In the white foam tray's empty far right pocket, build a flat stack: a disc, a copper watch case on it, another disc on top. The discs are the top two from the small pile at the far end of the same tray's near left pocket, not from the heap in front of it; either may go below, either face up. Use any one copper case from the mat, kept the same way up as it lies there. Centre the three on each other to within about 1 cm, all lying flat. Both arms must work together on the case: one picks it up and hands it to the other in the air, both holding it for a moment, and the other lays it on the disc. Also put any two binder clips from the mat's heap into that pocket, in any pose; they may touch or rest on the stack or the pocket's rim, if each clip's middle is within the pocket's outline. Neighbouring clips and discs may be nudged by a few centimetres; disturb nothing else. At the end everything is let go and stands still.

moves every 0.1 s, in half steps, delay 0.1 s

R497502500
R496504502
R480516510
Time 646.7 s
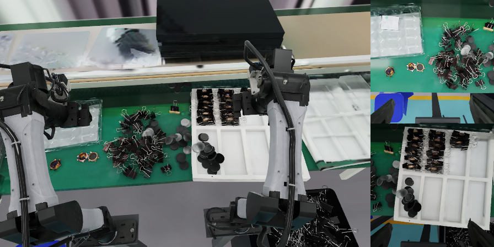C556 R548646358492588547599503511093 L413644348498588547599496510092

R464530517
R448542525
R444546527503506500500
R442546526506510499500
R445546526508516499500
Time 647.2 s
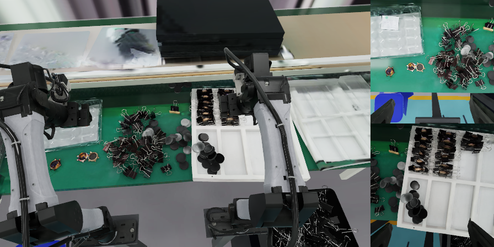C556 R538654363490588547599503514093 L413644348498588547599496510092

R446544524511518499500
R449542524513520500500
R450540525513520500495
R450540525513520500495
R451546528511520499495
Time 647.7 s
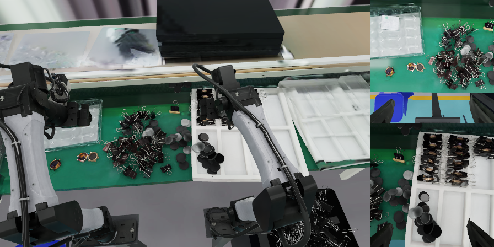C556 R524664370493584553599502510089 L413644348498588547599496510092

R450554529510520497500
R450556532508518496500
R450554532511518496500
R450552532512518497495
R450552529511518496495
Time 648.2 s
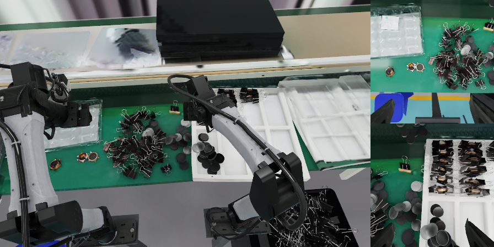C556 R511674377496580560600502504085 L413644348498588547599496510092

R450552529511518496495
R450552532512518497500
R450554532512518497500
R453554532512516497500
R453554535514516495495
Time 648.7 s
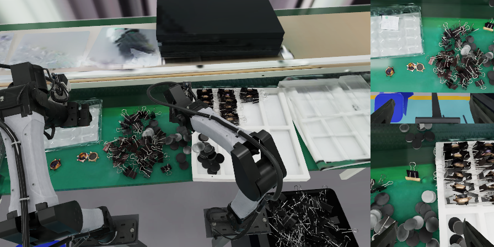C556 R497686384501576565600501498079 L413644348498588547599496510092

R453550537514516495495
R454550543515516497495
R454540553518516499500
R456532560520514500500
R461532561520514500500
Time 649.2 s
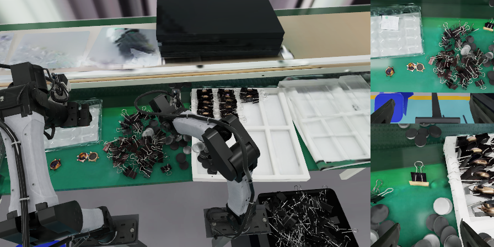C556 R488701391508572569600498491073 L413644348498588547599496510092

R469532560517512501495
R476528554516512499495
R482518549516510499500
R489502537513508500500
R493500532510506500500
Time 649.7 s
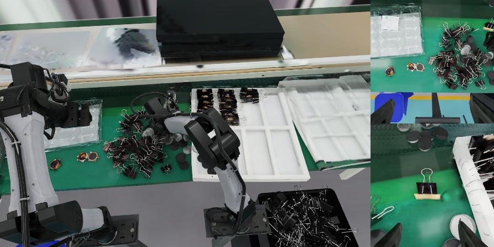C556 R483711400512567573599498486068 L413644348498588547599496510092

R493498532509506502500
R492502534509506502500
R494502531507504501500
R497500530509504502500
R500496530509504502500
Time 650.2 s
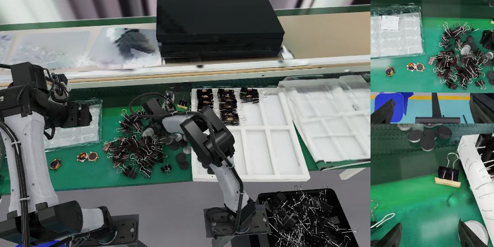C556 R481714403512566574599498485068 L413644348498588547599496510092

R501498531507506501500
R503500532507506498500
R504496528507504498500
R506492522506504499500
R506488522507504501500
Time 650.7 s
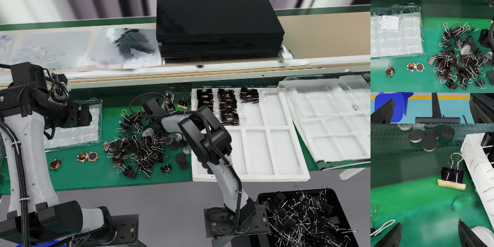C556 R480716405512566574599499485068 L413644348498588547599496510092

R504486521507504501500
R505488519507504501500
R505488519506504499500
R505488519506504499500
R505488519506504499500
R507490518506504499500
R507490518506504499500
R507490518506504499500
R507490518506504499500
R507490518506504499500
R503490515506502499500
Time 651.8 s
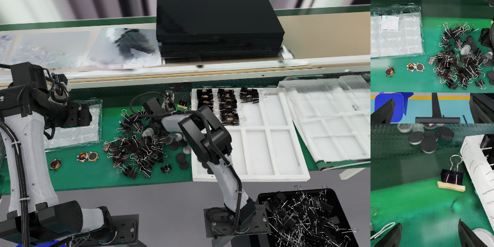C556 R480715406512565575599500484068 L413644348498588547599496510092

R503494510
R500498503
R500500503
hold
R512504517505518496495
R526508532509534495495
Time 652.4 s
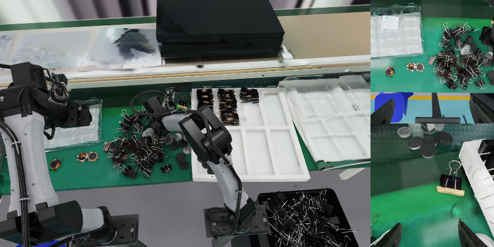C556 R481714408514563576599499483067 L413644348498588547599496510092

R526508525508530496494
R532506524511534499490
R530500523513536500491
R528498526516536499500
R523500516512526501500
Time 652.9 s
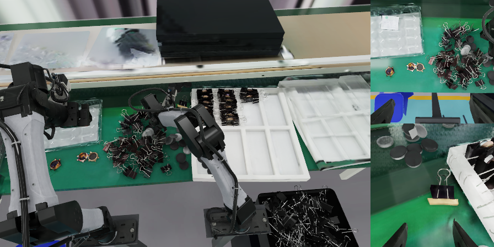C556 R484716414530559575594497465054 L413644348498588547599496510092

R521500512510522500500
R519500512507518501500
R517500513507518501500
R519504512506516499500
R519504512506516499500
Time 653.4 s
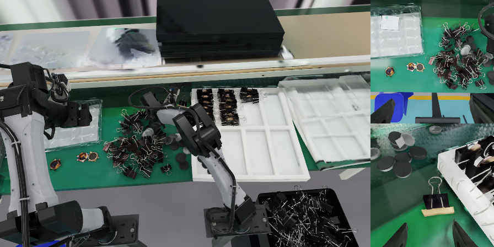C556 R487716417539555574589498455053 L413644348498588547599496510092

R519504512506516499500
R514502508506512499500
R509502505504510501500
R506500499503506500500
R504500498
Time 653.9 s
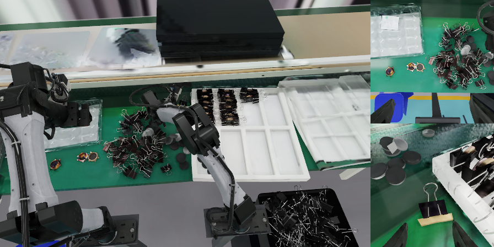C556 R489717419544553572586499449053 L413644348498588547599496510092

R504502498
R504502498
R502502497
R504502498
R504502498
R502502497
R502502497
R504502498
R502502497
R502504497
R504504498
R504504498
R502504497
R502502497
R502502497
R502504497
R504502498
R502502497
R502504497
R502502497
R504502498
R502504497
R509506507
R516510515
R520512520
R513510515
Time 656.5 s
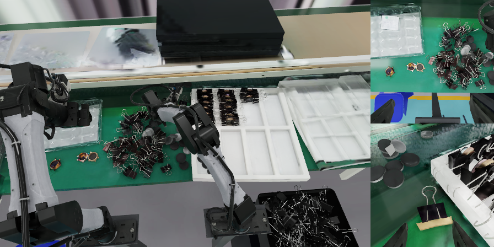C556 R491717420545552572585499448053 L413644348498588547599496510092

R507508513
R503506512
R505508514
R505510514
R503512512
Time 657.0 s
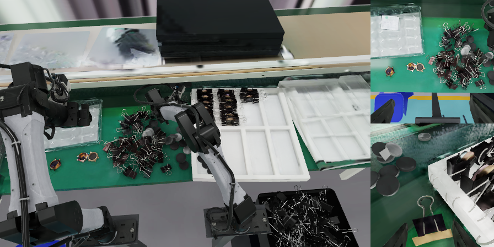C556 R494718423546552572585499447053 L413644348498588547599496510092

R501512511
R499510507
R496508505
R495506504
R493506502
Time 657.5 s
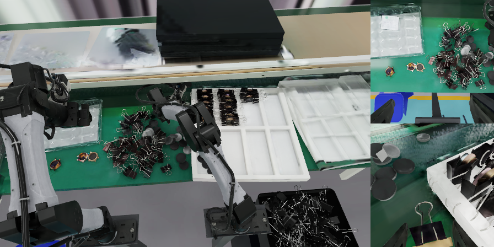C556 R495719425547551572584498446053 L413644348498588547599496510092

R494508501
R494508501
R494508501
R494508501
R494508501
R494508501
R494506501
R497504500
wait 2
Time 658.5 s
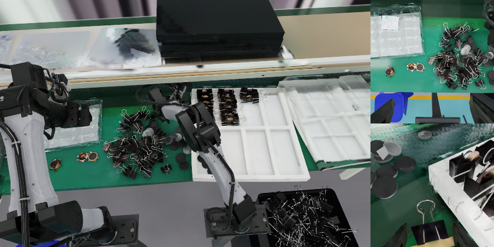C556 R494720425545552572585499447053 L413644348498588547599496510092

hold
R500500500500500500495
R500500500500500500495
R500500500500500500490
R500500500500500500490
R500500500500500500490
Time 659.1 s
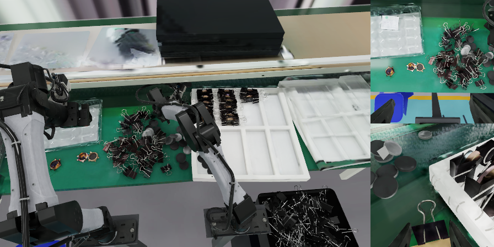C556 R494720425545553572585499448045 L413644348498588547599496510092

R500500500500500500490
R500498500500500500495
R500500500500500500495
R498498496500500500495
R496496492500500500505
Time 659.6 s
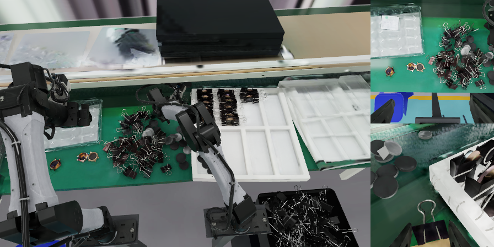C556 R494720425545553572585499448044 L413644348498588547599496510092

R485490473
R473484454
R469470433
R460456414
R460438408500496503500
R469422416506496505500
R486402426509496507500
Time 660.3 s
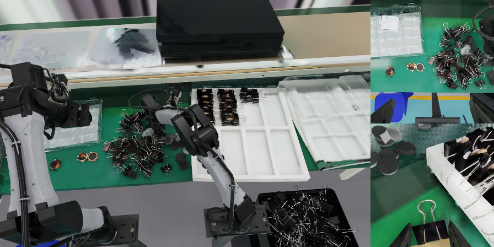C556 R489718413545555570586494449044 L413644348498588547599496510092

R497394432511496506500
R513396434509494505500
R526406434508492503500
R547420443506490502500
R559430452504488501500
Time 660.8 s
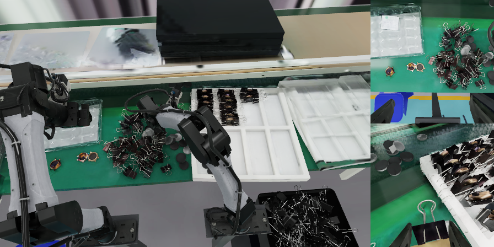C556 R491703401541554573588498452044 L413644348498588547599496510092

R572448462500486500500
R585462472497486498500
R593476481495486496500
R591484484494484495500
R587490486494482495500
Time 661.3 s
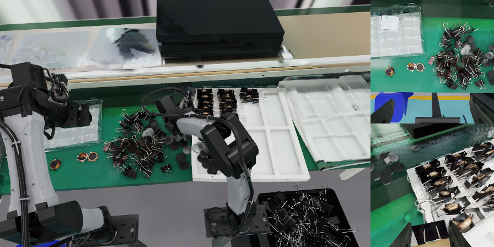C556 R506696397535553577591502458044 L413644348498588547599496510092

R584494486494480495500
R584496486494480495500
R581496487494478495500
R578496487492478497500
R575496487494478498500
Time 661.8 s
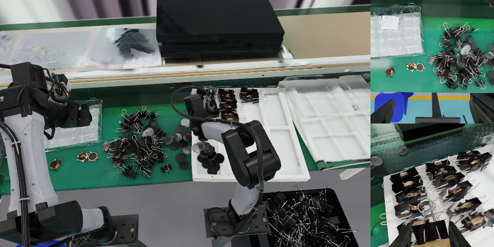C556 R526695397531554578593500463044 L413644348498588547599496510092

R573496488496476499500
R570498488496476499500
R568498487496476499500
R564498489497476500500
R564498489497474500500
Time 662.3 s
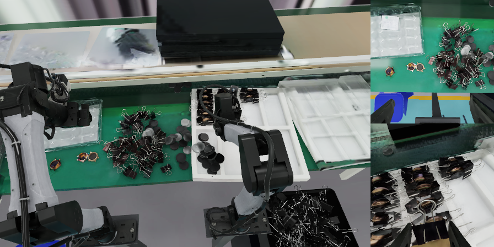C556 R546696398526556579595499469044 L413644348498588547599496510092

R561496489499474502500
R560496491499474502500
R557494491502472501500
R556492493502472501500
R556494496502472501500
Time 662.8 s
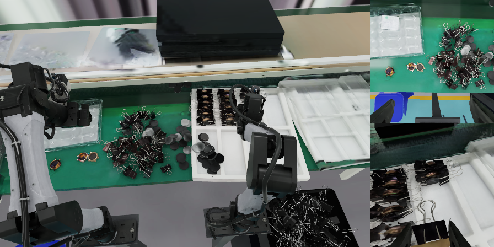C556 R566696397521557579597499476044 L413644348498588547599496510092

R554496502502472501500
R555496510502472501500
R555498517502472501500
R554500522500474503500
R550508531502474504500
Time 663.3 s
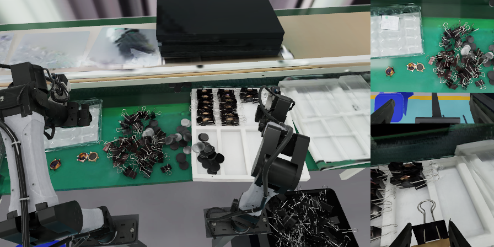C556 R583697398513558580599500484044 L413644348498588547599496510092

R546514538503474502500
R536522548503474502500
R528528555502476501500
R516532561500478503500
R511534561502480504500
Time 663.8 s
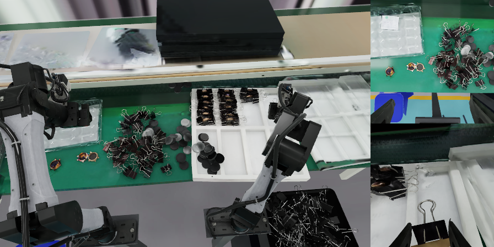C556 R596704407505559581600500494044 L413644348498588547599496510092

R501520541502484504500
R496518538503488502500
R496512538503492502500
R497516540503494502500
R490512533503494502500
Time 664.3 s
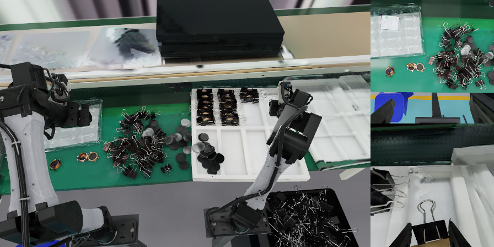C556 R600711416500559581600501499044 L413644348498588547599496510092

R490508530503494502500
R488502529
R486500527
R483502525
R480502525
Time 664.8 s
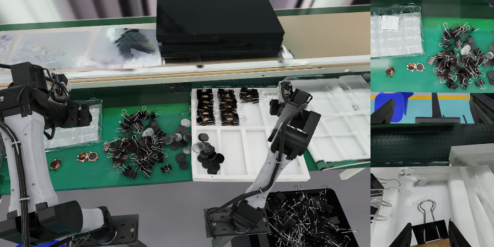C556 R602714420501559581600501499044 L413644348498588547599496510092

R479502527
R479502527
R480500523
R479496517
R481496511
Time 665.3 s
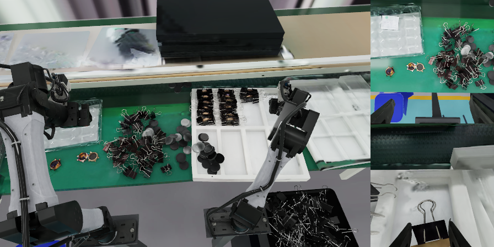C556 R602716423500559581600500500044 L413644348498588547599496510092

R480496510
R480496510
R480496510
R480496510
R480496510
R484496508
R489496504
R496496502
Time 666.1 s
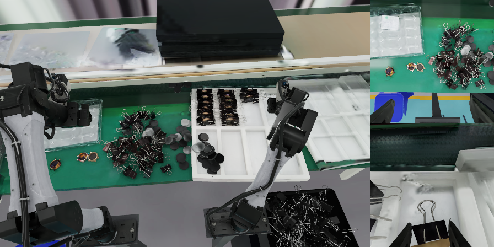C556 R600716424499558581600501501044 L413644348498588547599496510092

R496496502
R496496502
R498496503
R496498502
R496496502
R496498502
R497498500
hold
R496498502
R496498502
R496498502
R496498502
R496498502
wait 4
R498500499500500500514
R498500499500500500514
R500500500500500500509
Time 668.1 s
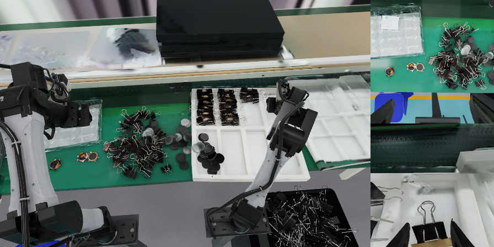C556 R600715424498558581600501501052 L413644348498588547599496510092

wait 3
R499490484
R498480470
R496464446
R495444425
R497420419502498497500
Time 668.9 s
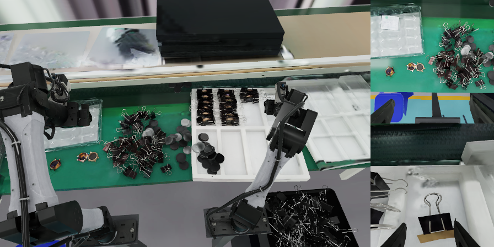C556 R598716421497560580600503502057 L413644348498588547599496510092

R500420414499496494500
R494430412496494495500
R484438412495490494500
R469444416495490494500
R461448419496490492500
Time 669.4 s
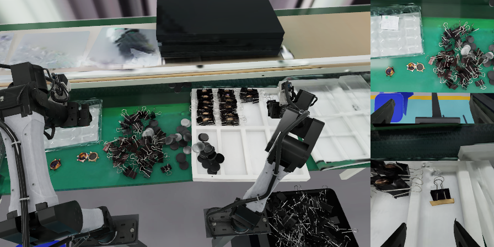C556 R595703406494562578600504504057 L413644348498588547599496510092

R448456427496490492500
R439464432493490492500
R428474442493490492500
R419480450493490492500
R416490455491492493500
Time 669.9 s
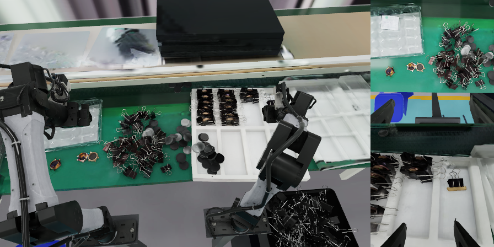C556 R583695395490564576599502511057 L413644348498588547599496510092

R419496458489494491500
R421500462489496491500
R423502463489498494500
R424504461489500494500
R425506460488500493500
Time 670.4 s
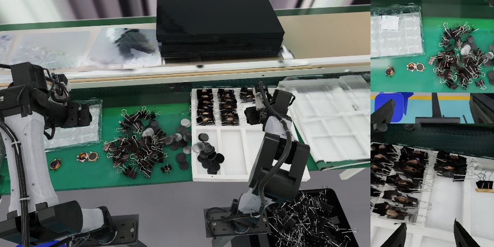C556 R564693391485568572598500521057 L413644348498588547599496510092

R428506459488502493500
R431504462488502493500
R432506460489504494500
R432506460489504494500
R436508455488504493500
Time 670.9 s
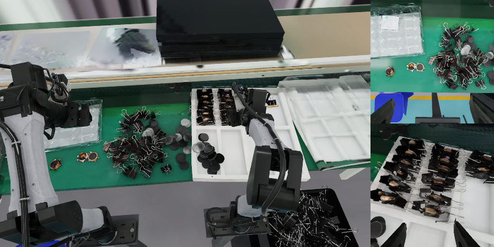C556 R545692387481572567596500527057 L413644348498588547599496510092

R439508455488504493500
R441506452491504493500
R441506452491504493500
R445508447491504493500
R448510447491504493500
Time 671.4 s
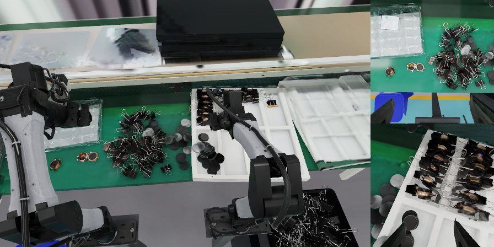C556 R526692381478577560594500534057 L413644348498588547599496510092

R452508445493504492500
R451508442493504492500
R455508437493504492500
R458510437492504491500
R462510438493506492500
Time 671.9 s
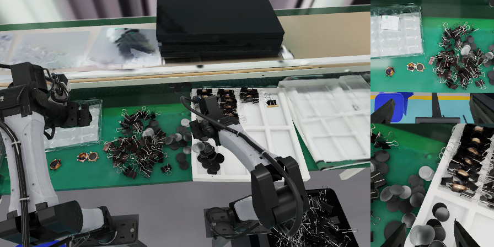C556 R509692371476581554592501540057 L413644348498588547599496510092

R462508441493506492500
R461504442496506492500
R460500444498506493500
R459496448499504494500
R458494453499506494500
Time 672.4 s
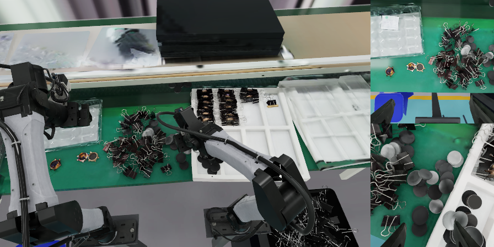C556 R496695357476585546589501545057 L413644348498588547599496510092

R455496457498506496500
R453504459498504496500
R456518459498504493500
R458526460498504493500
R479518478499506494500
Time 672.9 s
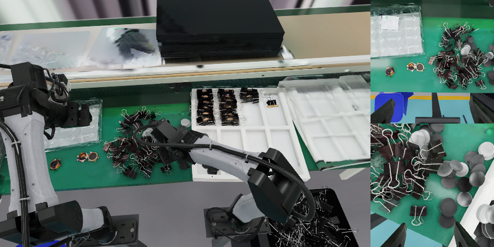C556 R482697345475588541587502550057 L413644348498588547599496510092

R491526488501506496500
R494528495502506497500
R493538492504502495500
R508534493502504491500
R520536497502504491500
